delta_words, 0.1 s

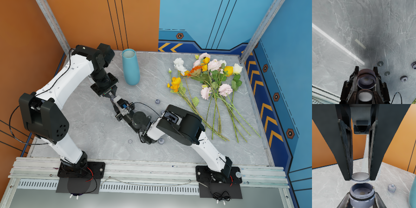R -180 711 441, -69 -15 71, 73 -11 68, 25. L -187 667 438, 14 99 0, 71 -10 69, 18. Camera 837, 2 86 51, 100 -2 0

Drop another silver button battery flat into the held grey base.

R tipaway 0 close 25 L left 1 down 9 away 3 tipaway 0 close 12
